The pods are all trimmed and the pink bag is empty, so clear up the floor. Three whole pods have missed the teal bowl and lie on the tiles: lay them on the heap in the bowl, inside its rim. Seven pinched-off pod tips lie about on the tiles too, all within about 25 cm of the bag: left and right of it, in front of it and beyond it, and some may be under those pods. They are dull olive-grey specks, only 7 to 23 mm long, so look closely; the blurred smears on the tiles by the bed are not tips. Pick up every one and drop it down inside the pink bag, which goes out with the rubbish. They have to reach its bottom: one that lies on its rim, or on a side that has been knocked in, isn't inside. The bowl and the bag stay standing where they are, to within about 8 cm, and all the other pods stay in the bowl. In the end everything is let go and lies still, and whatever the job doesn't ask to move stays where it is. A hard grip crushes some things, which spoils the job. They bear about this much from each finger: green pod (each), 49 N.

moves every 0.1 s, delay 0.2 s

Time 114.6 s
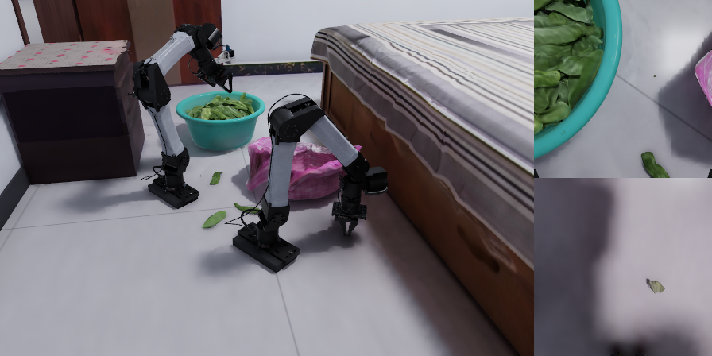C531 R564704503500600500597500477009 L459625625534586537571502430095

R496503499499500502495
R497503498
R497496498
R496489498
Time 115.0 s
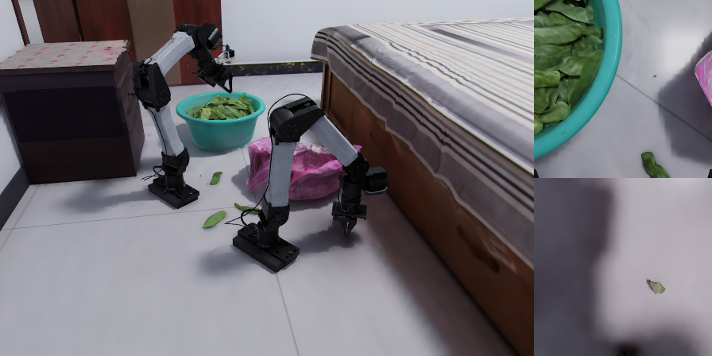C531 R564704503500600500597500477003 L459625625534586537571502430095

R497474499499500501509
R497460499
R502461500
R505470500
R502483499
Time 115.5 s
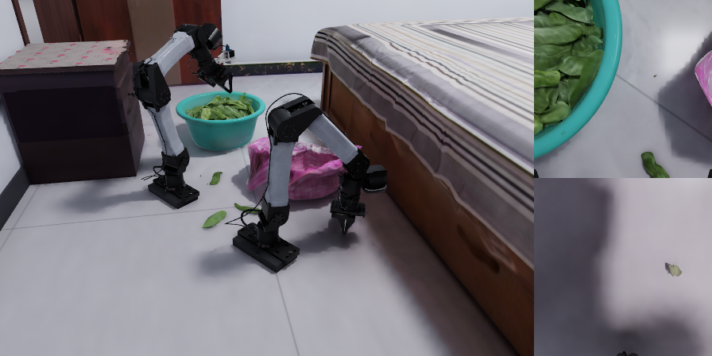C531 R563700503497600499597503477004 L459625625534586537571502430095

R501488499
R503489500
R505489500
R506489500
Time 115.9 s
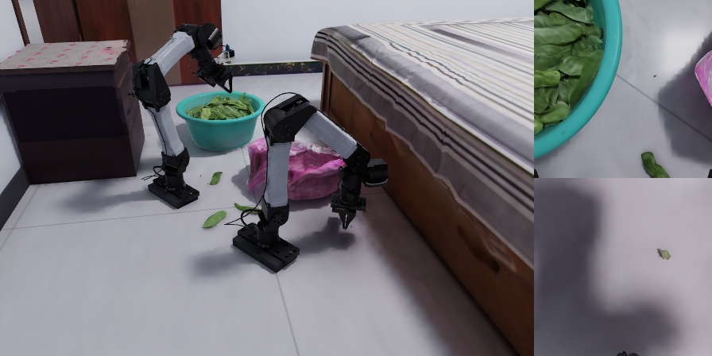C531 R562696503497600499597503477004 L459625625534586537571502430095

R506491500
R504494500
R501498499
hold
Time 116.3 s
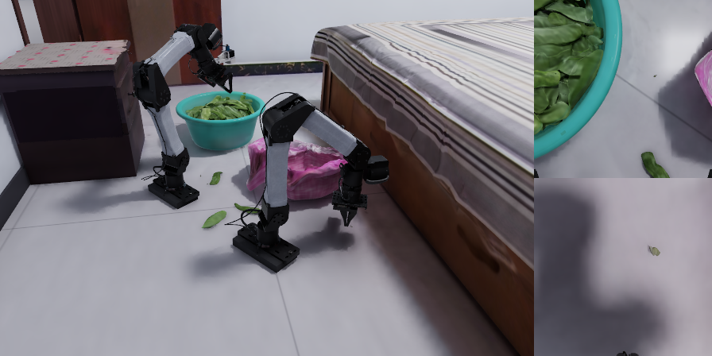C531 R563694503499600499597501477004 L459625625534586537571502430095

hold
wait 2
R501490502502502500500
R502479503503503500500
R501460509506505499500
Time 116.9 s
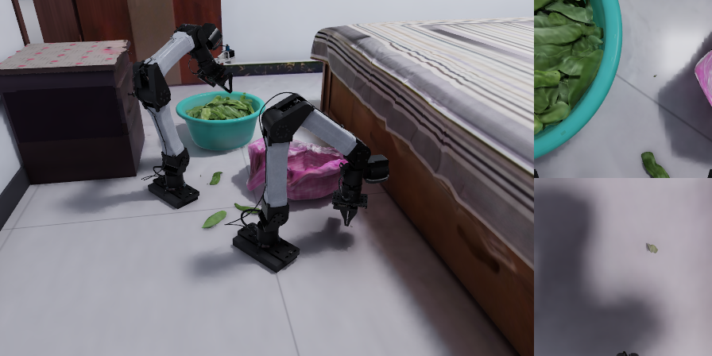C531 R563693503499600499597501477004 L459625625534586537571502430095

R498447513508506500500
R489440524508504501500
R480440533508502503500
R471446545506499505500
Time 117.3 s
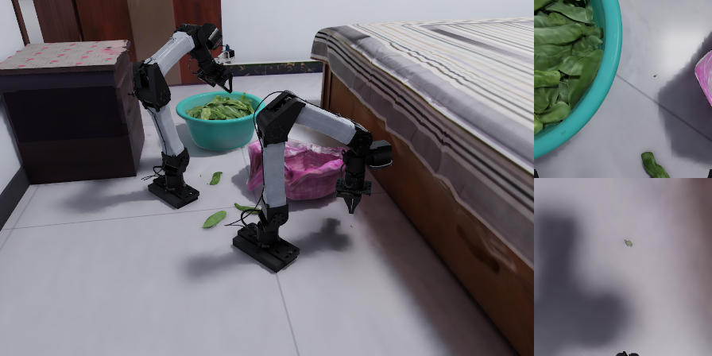C531 R567680505504600503596497473004 L459625625534586537571502430095

R467452548505499506500
R469463545504499506500
R472472539503501506500
R475480535503502505500
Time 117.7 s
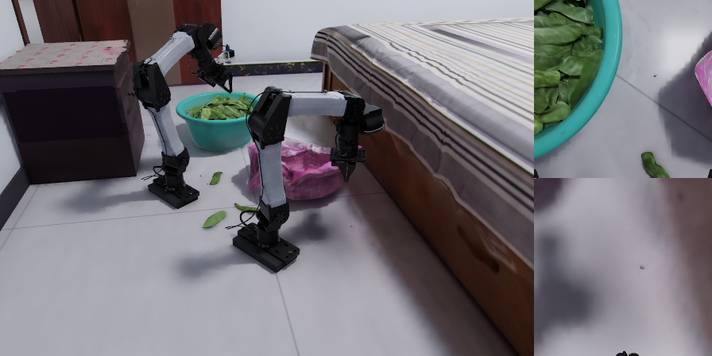C531 R562661520507599509598495478004 L459625625534586537571502430095

R478484536502502504500
R481490539502501504500
R483493541502501504500
R485497542502501503500
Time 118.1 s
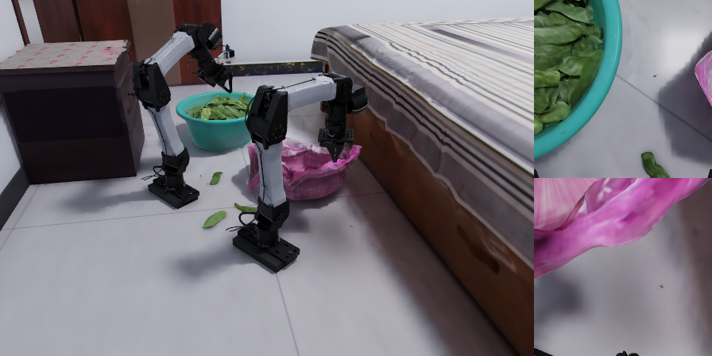C531 R554652532506599512598496481004 L459625625534586537571502430095

R485499543502501502500
R487503544
R488507545501502501500
R491513545501502500500
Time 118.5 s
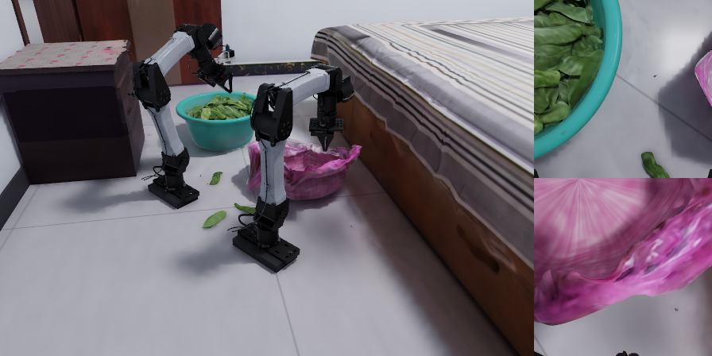C531 R548649545505599514599498485004 L459625625534586537571502430095

R493517546
R495522545501502498500
R497525545502502498500
R499531543502501498500
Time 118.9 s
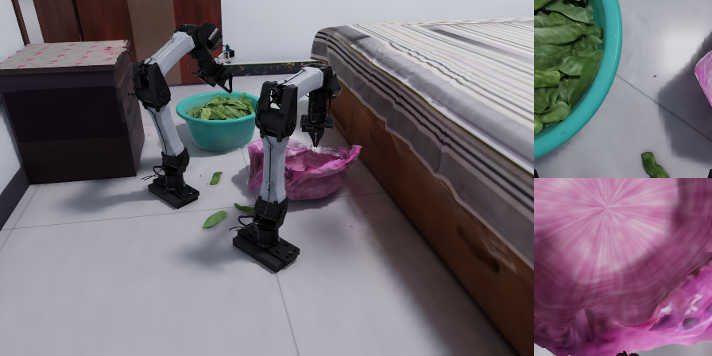C531 R541652557503599513599499486004 L459625625534586537571502430095

R501534542502501498500
R501540538501501497500
R500545534
R500549529501500498500
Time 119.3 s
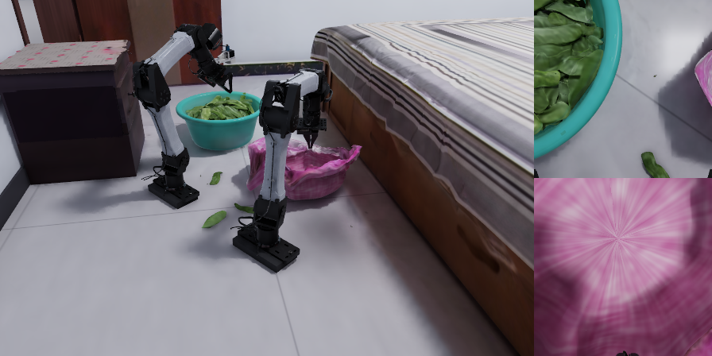C531 R539660568504599514599498487004 L459625625534586537571502430095

R501549525
R503539519
R504535515
R504532511
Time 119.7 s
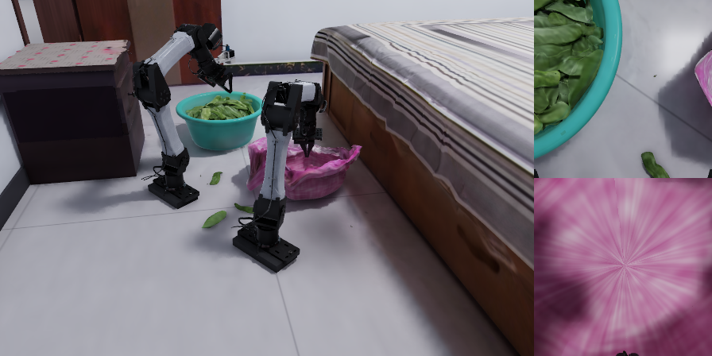C531 R537672575504599512599497488004 L459625625534586537571502430095

R503533508
R502532507
R502526506
R502523506
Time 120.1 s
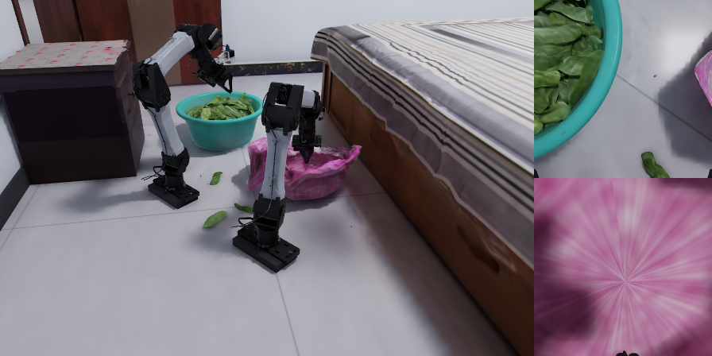C531 R538679576505599514599497487004 L459625625534586537571502430095

R501521504
R501522503
R500523501
R500522501
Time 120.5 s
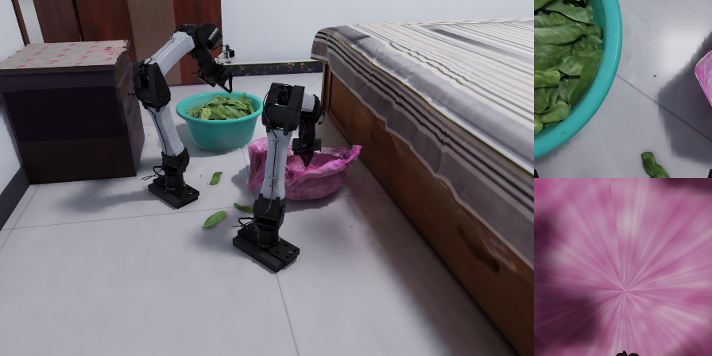C531 R538682577505599515599496487004 L459625625534586537571502430095

R500521501499499500520
R501520502499499500520
R501518502499499500512
R501517502
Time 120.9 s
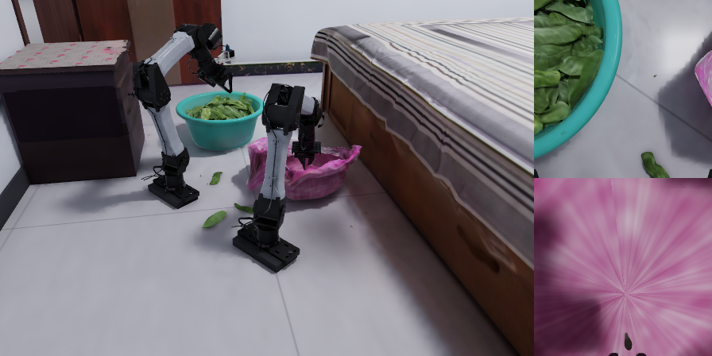C531 R538684576506599515599496487017 L459625625534586537571502430095

R500516501
R500515501
R500515500
R500515500
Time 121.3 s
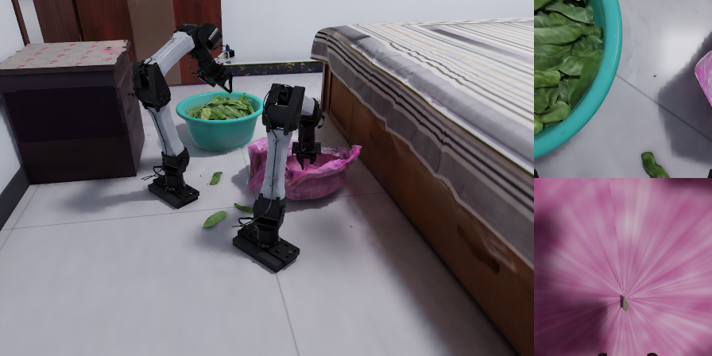C531 R538685577506599516599496487023 L459625625534586537571502430095

R500513500
R500508500
R500502501
hold
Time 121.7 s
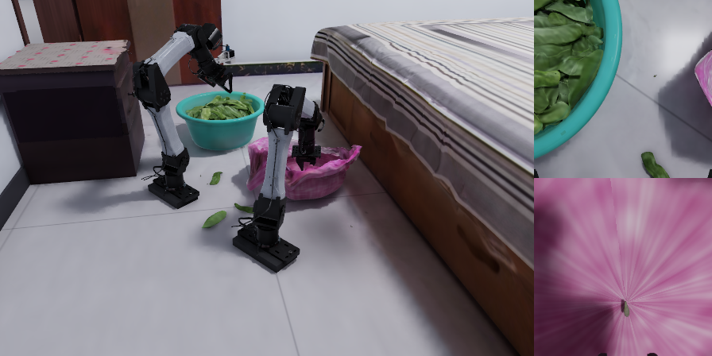C531 R538689577505599514599497487023 L459625625534586537571502430095

hold
hold
hold
R500488502
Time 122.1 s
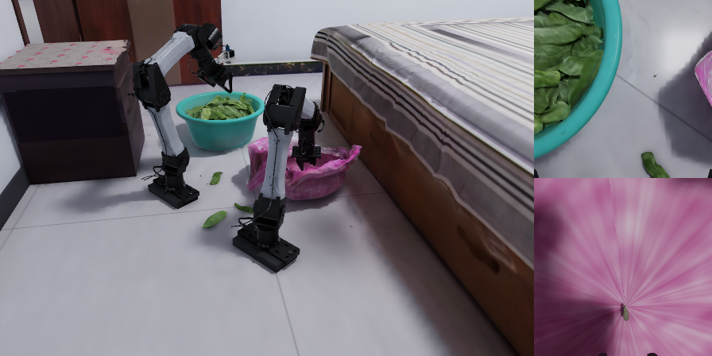C531 R538689577505599514599496487023 L459625625534586537571502430095

R500477504
R502457503501502499500
R503440501502503499500
R504431485501504500500
R504425469501504501500
R508427451501505502500
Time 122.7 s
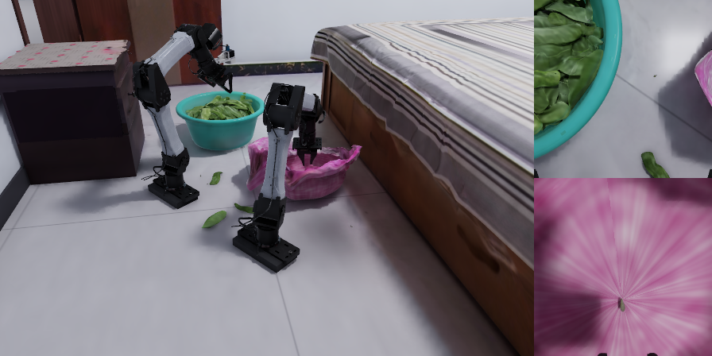C531 R539679579506599515599496488023 L459625625534586537571502430095

R511432440501506502500
R512449440500505503500
R508463446500503503500
R507476452500502504500
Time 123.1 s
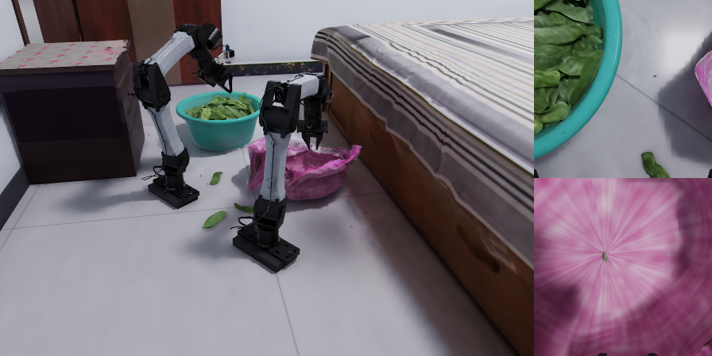C531 R543659567508598517598495482023 L459625625534586537571502430095

R507483454500501503500
R508490453500502503500
R508495452500501503500
R509499454500502503500
